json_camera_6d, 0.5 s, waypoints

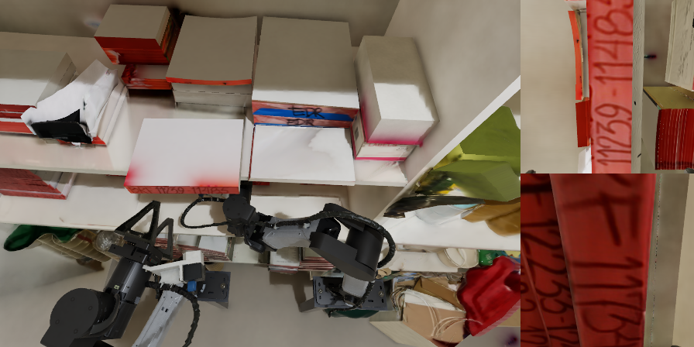R -56 -23 783, -1 -87 49, 7 -49 -87, 77. L -181 78 501, 28 -83 47, -1 49 87, 82. Camera 887, 1 -48 -87
{"right": {"position": [-0.056, -0.023, 0.783], "rotation": [-0.997, -0.032, -0.067, 0.074, -0.493, -0.867], "gripper": 0.077}, "left": {"position": [-0.181, 0.078, 0.501], "rotation": [0.959, 0.253, -0.131, -0.010, 0.490, 0.871], "gripper": 0.082}}

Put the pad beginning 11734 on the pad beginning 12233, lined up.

{"right": {"position": [-0.072, -0.016, 0.778], "rotation": [-0.962, -0.175, -0.209, 0.268, -0.468, -0.842], "gripper": 0.078}, "left": {"position": [-0.181, 0.079, 0.501], "rotation": [0.959, 0.252, -0.131, -0.009, 0.490, 0.872], "gripper": 0.082}}
